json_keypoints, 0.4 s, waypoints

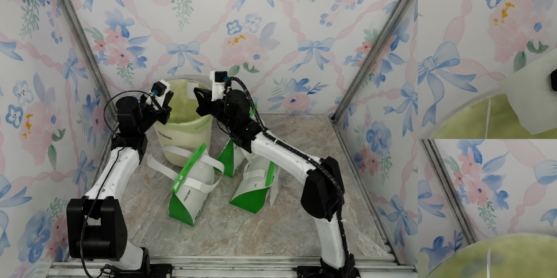R 494 131 384, 74 67 6, 65 -69 -33, 0. L 473 223 383, 87 -49 2, -45 -83 -34, 1. Camera -143 84 899, 64 1 -77, 1 -100 0
{"right": {"points": [404.7, 51.1, 376.4, 487.2, 138.2, 386.8, 500.1, 124.4, 380.3]}, "left": {"points": [368.0, 281.5, 381.2, 468.3, 214.8, 379.8, 477.6, 231.8, 386.7]}}

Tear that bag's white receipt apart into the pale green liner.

{"right": {"points": [406.4, 50.4, 373.2, 489.8, 136.7, 383.1, 502.5, 122.9, 376.4]}, "left": {"points": [368.1, 282.1, 381.2, 468.5, 215.7, 379.9, 477.6, 232.3, 386.6]}}
